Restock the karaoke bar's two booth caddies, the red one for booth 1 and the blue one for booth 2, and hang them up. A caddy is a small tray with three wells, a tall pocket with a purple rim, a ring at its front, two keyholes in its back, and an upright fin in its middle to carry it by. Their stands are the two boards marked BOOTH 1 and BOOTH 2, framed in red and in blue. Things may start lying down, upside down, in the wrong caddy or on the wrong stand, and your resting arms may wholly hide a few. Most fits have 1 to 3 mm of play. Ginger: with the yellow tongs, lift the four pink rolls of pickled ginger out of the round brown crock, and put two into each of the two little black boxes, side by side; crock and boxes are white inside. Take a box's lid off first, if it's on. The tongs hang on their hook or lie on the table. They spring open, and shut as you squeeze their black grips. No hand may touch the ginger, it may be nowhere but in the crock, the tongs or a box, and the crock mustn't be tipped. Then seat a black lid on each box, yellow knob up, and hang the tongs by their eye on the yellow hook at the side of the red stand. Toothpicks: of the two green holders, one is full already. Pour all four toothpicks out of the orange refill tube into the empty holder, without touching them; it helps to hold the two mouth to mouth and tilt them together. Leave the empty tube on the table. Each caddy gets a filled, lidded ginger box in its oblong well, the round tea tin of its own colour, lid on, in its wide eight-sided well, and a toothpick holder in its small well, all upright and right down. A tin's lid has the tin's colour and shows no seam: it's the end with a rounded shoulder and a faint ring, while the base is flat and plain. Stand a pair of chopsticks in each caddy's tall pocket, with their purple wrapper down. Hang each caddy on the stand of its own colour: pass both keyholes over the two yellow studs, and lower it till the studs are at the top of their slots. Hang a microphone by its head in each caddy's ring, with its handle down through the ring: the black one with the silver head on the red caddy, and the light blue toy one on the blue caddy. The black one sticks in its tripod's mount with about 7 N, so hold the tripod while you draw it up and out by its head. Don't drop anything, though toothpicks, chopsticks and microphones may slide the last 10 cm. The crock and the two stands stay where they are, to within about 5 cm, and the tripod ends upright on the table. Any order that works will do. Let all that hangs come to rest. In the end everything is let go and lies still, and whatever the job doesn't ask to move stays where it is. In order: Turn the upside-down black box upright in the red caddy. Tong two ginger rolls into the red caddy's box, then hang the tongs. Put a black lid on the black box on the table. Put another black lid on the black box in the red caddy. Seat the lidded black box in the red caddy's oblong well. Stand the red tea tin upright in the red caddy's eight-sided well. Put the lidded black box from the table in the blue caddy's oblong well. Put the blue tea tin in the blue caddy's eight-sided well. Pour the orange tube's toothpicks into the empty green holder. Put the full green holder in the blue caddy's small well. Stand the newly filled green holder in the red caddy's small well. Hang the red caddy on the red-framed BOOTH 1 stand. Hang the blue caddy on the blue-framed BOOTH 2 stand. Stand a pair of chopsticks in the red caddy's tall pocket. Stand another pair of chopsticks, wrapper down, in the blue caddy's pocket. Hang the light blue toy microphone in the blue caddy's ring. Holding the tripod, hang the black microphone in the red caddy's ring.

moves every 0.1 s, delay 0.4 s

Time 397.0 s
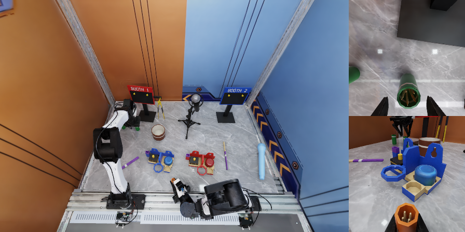C551 R497716306444517581582501557021 L431710397500594533600500499047

L502510502
L502508502
L502507502
L502505502
L502504502
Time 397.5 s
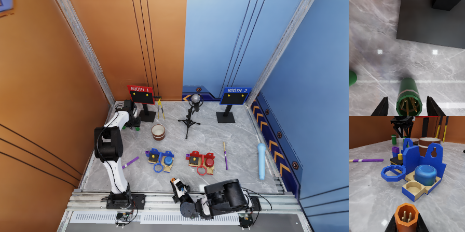C551 R497716306444516581582501557021 L431712398500594534600500499047

L502504501
L502504501
L501504501
L501503501
hold
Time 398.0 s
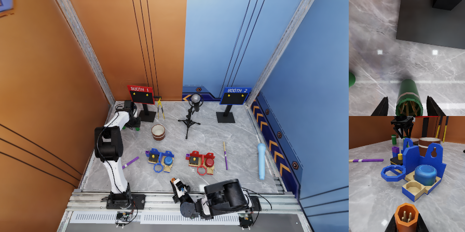C551 R497716306444516581582501557021 L431713399500594534600500499047

hold
hold
hold
L500500499499500500494
L500500499499500500494
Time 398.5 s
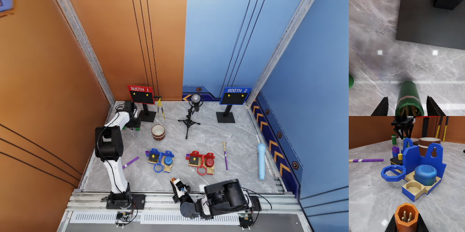C551 R497716306444516581582501557021 L431714399500594534600500499047

L500500499499500500488
L500499499499500500488
L500499499499500500488
L500499499499500500488
L500499500499500500488
L500499500499500500494
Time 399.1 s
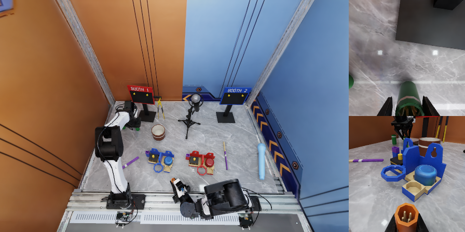C551 R497716306444516581582501557021 L431714399500594534600500499034

L500499500500500500494
L500499500500500500494
L500499500500500500504
hold
hold
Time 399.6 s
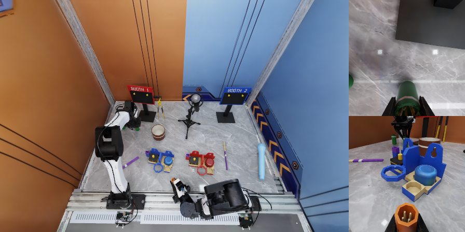C551 R497716306444516581582501557021 L431714399500594534600500499029

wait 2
R501493500500500496500 L501489492496501500500
R503485500501500492500 L501479483492503500500
R502471500501496493500 L503462482492507500500
R500458500500492497500 L505449482493510501500
R509454509499490500500 L513441479497512501500
R518456518499488499500 L520437474499513501500
R525466522499489498500 L528448464499512501500
R523474519499488498500 L531456462500511500500
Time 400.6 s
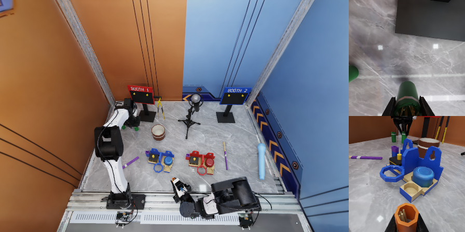C551 R498712306444520581582495558021 L431708396500596527600501495029

R518481514499487497500 L528467462500508500500
R517484512498487498500 L526478461499506500500
R517482512498486499500 L525486459498505500500
R517481511498486501500 L526488459498505501500
R517479511498485502500 L526488460500504501500
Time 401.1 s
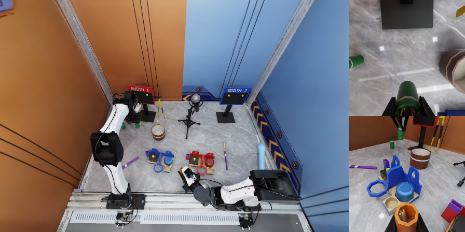C551 R509699316439523576577495563021 L440690388502597526598503480029

R515478510499484503500 L525488461501503501500
R514476509499483504500 L523489461500501501500
R514475509501483505500 L522491462500501501500
R514472508503483506500 L522494462500500501500
R514467509505484507500 L522496461500500501500
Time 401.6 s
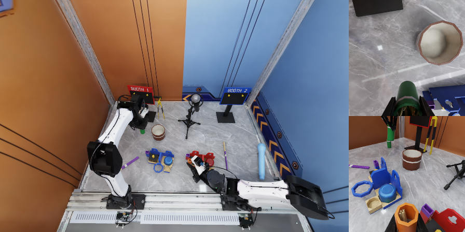C551 R520693325435526571573497568021 L452685373505597522595502469029

R505468502506485507500 L513496472
R504465504507487507500 L512497474501499501500
R507460509509489507500 L514499473501499501500
R516455519511492507500 L518500468501500501500
R512457515511493506500 L516498472
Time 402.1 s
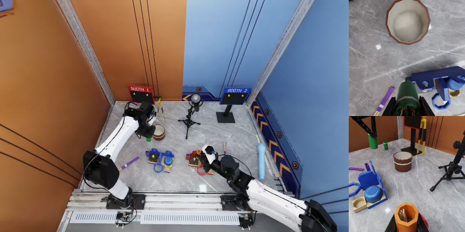C551 R533690335430527567569501572021 L463683359505598520592503462029

R508461511511492505500 L515499473501500500500
R508465510510492504500 L517502471501500501500
R514466515510493503500 L521505467501502501500
R514465515511494503500 L525508465501504501500
R509466511511493503500 L523509468502504500500
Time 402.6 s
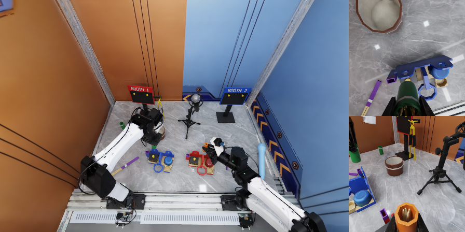C551 R541685343429524566569504573021 L472683348506598519590503457029

R506468508511492502500 L523510472502505500500
R507466509512493502500 L522516476502506499500
R508467510512494502500 L522520480503507499500
R504469506512494501500 L515517488503504499500
R503470506512494501500 L511517493503504499500
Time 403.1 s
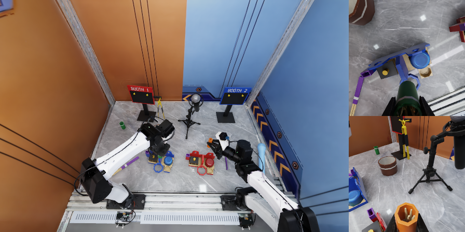C551 R549684350429525565569507572021 L482687334505599515585504447029

R502469506512494501500 L509518498503503499500
R502470506512495501500 L505518499
R502470506512495501500 L504518500502502501500
R502470506512496501500 L504517501502502501500
R503470506512496500500 L502516501
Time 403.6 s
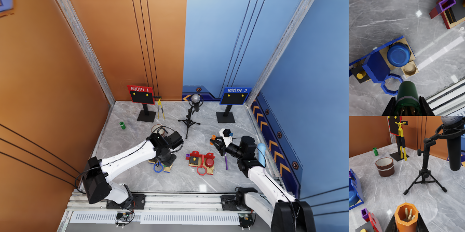C551 R553683354428524565568507573021 L489694326506599514578504438029

R501470504513496500500 L501515501501502501500
R498470502512496500500 L501512502
R497472501512496500500 L501511502502502500500
R497472501511496500500 L499512501501502501500
R497472501511496500500 L498512500
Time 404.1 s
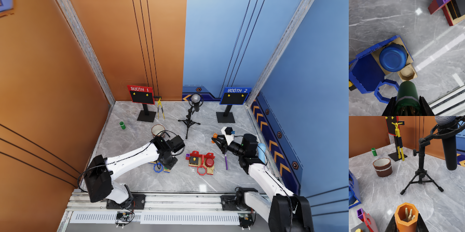C551 R556683356428524565568508573021 L491700325505599513577504436029

R497473501511496501500 L497512500
R497477500510497501500 L497509500
R498484499507498500500 L498506500
R499489499505499500500 L499504501
R500494500 L499503501
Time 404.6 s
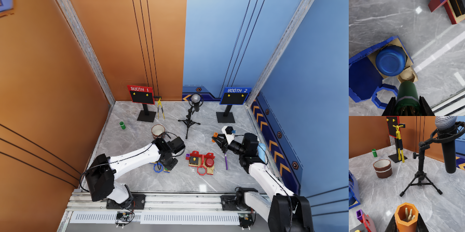C551 R556680356427523564567506574021 L491704325504599512575505434029

L498503500
R501502501 L498503500
R501502501 L498502500
R501502501
R500502500
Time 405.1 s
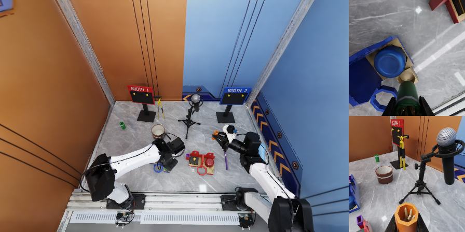C551 R555675356425517564565500576021 L491705325504599512575505434029

R500502500
R500502500
R500502500
R500502500
R500502500
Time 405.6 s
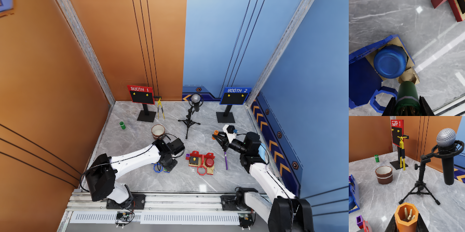C551 R555675356425517564565500576021 L490706325504599513575506434029

R500502500
R500502500
R500502500
R500502500
R500502500 L500504501501500499500
L500508502503501498500
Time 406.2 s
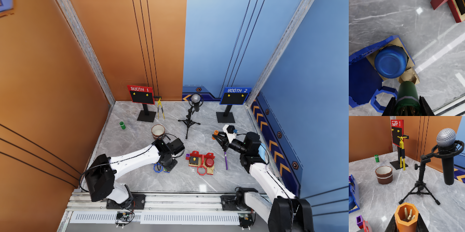C551 R555675356425517564565500576021 L490706325504599513575506434029

L501510502503501498500
L503508503503501498500
L506505504
L506505504
L505505504
L505505504
L505506505
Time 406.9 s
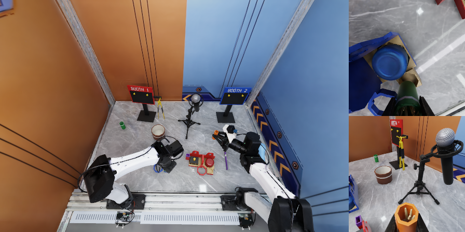C551 R555675357425517564565499576021 L489709324505599515575506434029

L506507505
L506508505
L506508505500500500500
L505507504501500498500
L504506504502500497500
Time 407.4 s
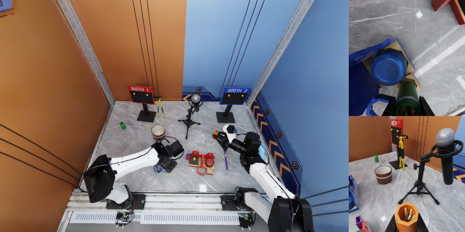C551 R555675357425517564565499576021 L491709325507598517575506434029

L503506503502500496500
L503502503503500495500
L503500503503500495500
L503501503503500495500
L503501503503500495500
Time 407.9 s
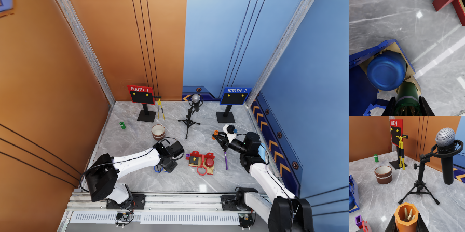C551 R555675357425517564565500576021 L491712325507598517575506434029

L503501503503500494500
L503501503503500494500
L503501502503500494500
L502501501503500495500
L500501500502500496500
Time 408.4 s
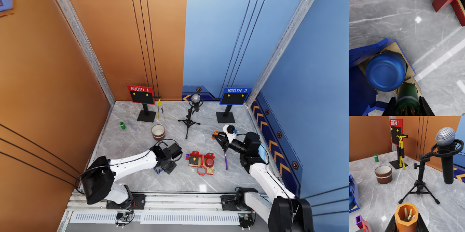C551 R555675357425517564565500576021 L491713325511597520575505434029

L501501501
L501501501
L502501501
L502501501
L501501501
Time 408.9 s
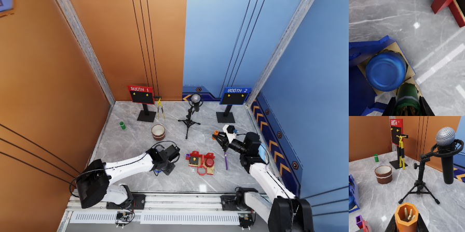C551 R555675357425517564565500576021 L490713325516596524575503434029

L501501502
L501501501
L502501501
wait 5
L501501501500500499515
L501501501500500500515
L500501500500500500510
L499501498
L498500498
L498500498
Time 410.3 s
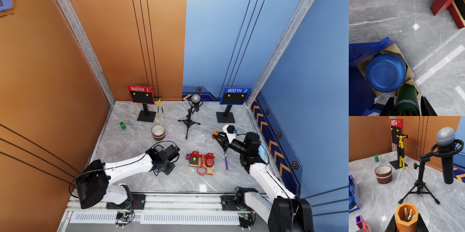C551 R555675357425517564565500576021 L491713325518595524575502434038

L498500498
L498500498
L498500498
L498500499
hold
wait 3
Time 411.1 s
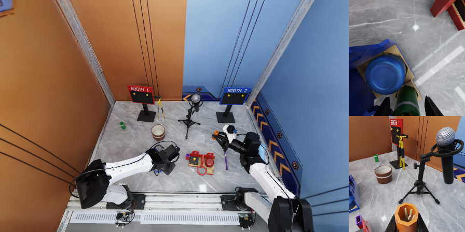C551 R555675357425517564565500576021 L491714325518595524575502434043

hold
L498492497499500501500
L494486493499501502500
L495480494
L497476496
L501475500503498497500
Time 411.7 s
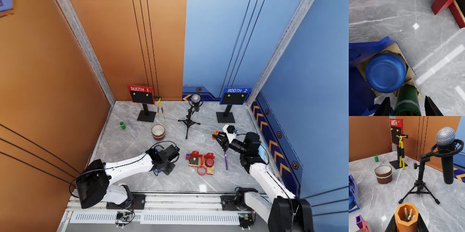C551 R555675357425517564565500576021 L490714325517596523575503434043

L501477502505497496500
L497477504507495494506
L493477506509494493506
L484476510511494492500
L475479512512495492500
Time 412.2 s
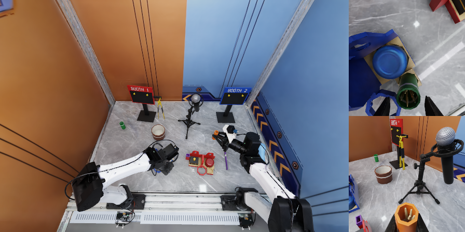C551 R555675357425517564565500576021 L488708323516596523575503434043

L466483517512495492500
L463484521513496491500
L472487519512498492500
L476488520512500492500
L478488523512502492500
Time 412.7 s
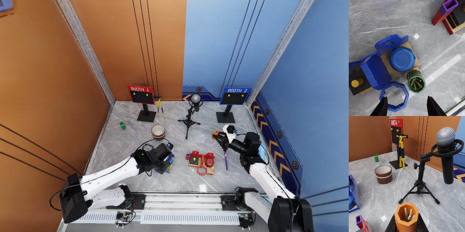C551 R555675357425517564565500576021 L483700325524591534579502439048

L479489523512502492500
L479487525513502492500
L481487526514502492500
L479486529515501492500
L478486531516501493500
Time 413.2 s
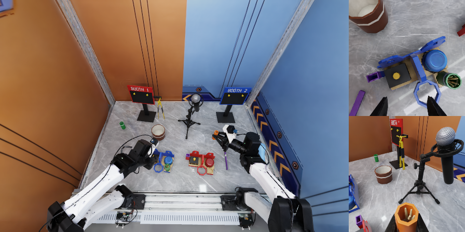C551 R555675357425517564565500576021 L467696333527584548585502448048

L478485532517501494500
L477484534518501494500
L486485527516503496500
L485485528516502496500
L482487530516501497500
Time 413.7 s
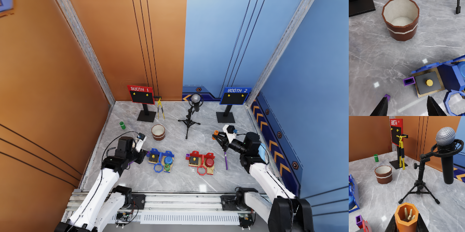C551 R555675357425517564565500576021 L453694342527575560590502456048

L473487534516498497500
L480487528515499498500
L481486529516500498500
L479486530517499498500
L471486535518497498500
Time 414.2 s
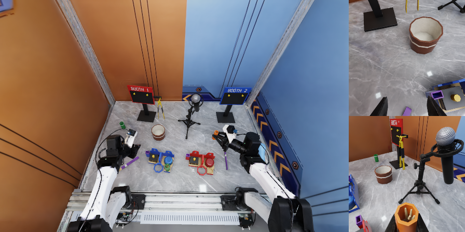C551 R555675357425517564565500576021 L442693351526566571593503463048

L480486528516499499500
L481485529517499500500
L478484532518498500500
L471488535518496500500
L469491537518495499500
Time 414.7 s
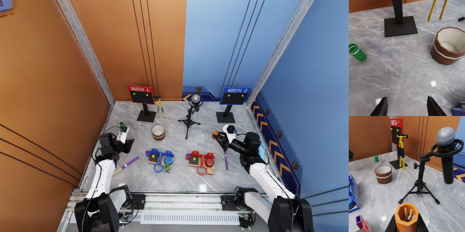C551 R555675357425517564565500576021 L431695361522559578596502472048

L470489538519495499500
L472487536520495499500
L473489537520495499500
L473490538520494499500
L480487531517496500500
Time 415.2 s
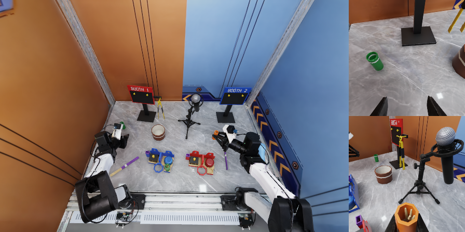C551 R555675357425517564565500576021 L420697371517550585598503479048

L481484531518496500500
L480480533519495502500
L479486533518494501500
L481490529517494501500
L486484522515495502500
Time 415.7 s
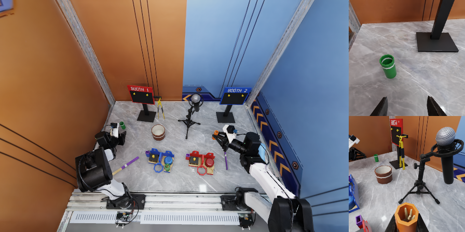C551 R555675357425517564565500576021 L412705381512542590599500487048

L489481520515496502500
L490481519515496502500
L492484517513497502500
L494488515511497502500
L496486514511497502500
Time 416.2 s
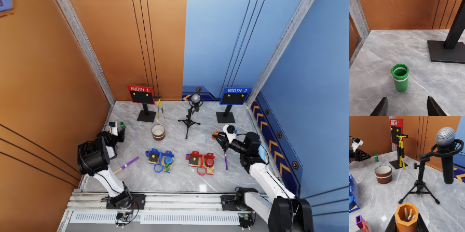C551 R555675357425517564565500576021 L407708389507533594600499493048

L496486514511497502500
L497489511509498501500
L498491510508499501500
L499492509507499501500
L500493509507499501500
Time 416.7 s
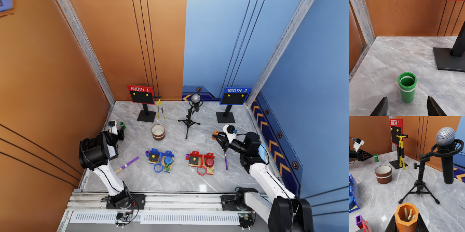C551 R555675357425517564565500576021 L405709393503526596600500497048

L500492507506499501500
L499490507506500501500
L498488506506500502500
L498488506506500502500
L499489505506500501500
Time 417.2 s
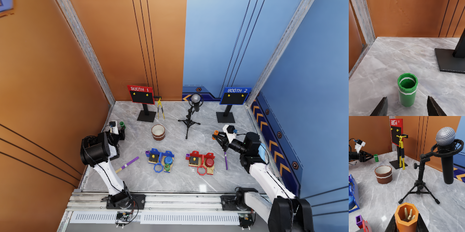C551 R555675357425517564565500576021 L405711395502525597600499498048

L499489505506500501500
L499490504505500501500
L500492503504500501500
L500496502
hold
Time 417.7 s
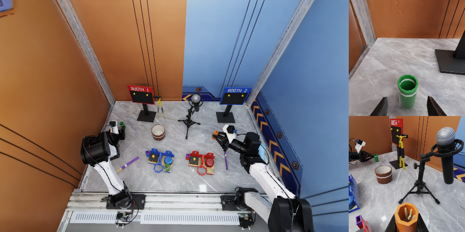C551 R555675357425517564565500576021 L405710396502523597600499499048

hold
hold
hold
hold
L500503505
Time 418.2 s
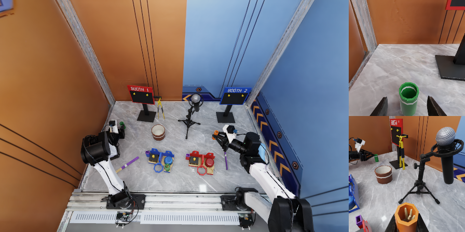C551 R555675357425517564565500576021 L404708397501519598600501499048

L501506510
L501506510
L500507508
L499506507
L499505507
L500505506
L500505506
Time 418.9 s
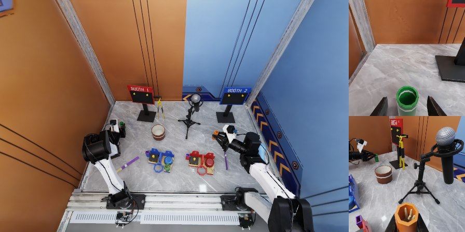C551 R555675357425517564565500576021 L405709399502519598600501498048

L499504505
L499504505
L499503505
L499502504
L499502502
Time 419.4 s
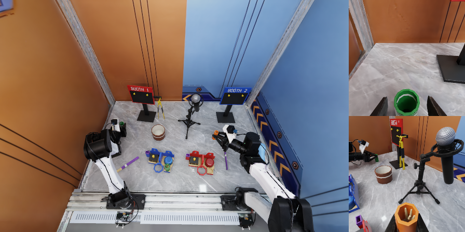C551 R555675357425517564565500576021 L405711402502519598600500498048

hold
hold
hold
L500500500500500500495
L500500500500500500495
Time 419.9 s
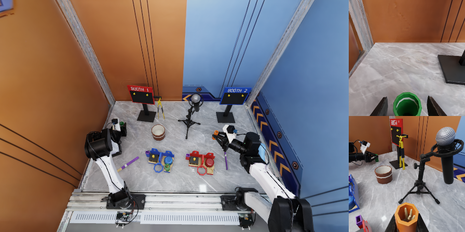C551 R555675357425517564565500576021 L405712404502519598600500498048

L500500500500500500490
L500500500500500500490
L500500500500500500490
L500500500500500500490
L500500500500500500490
L500500500500500500490
L500500500500500500495
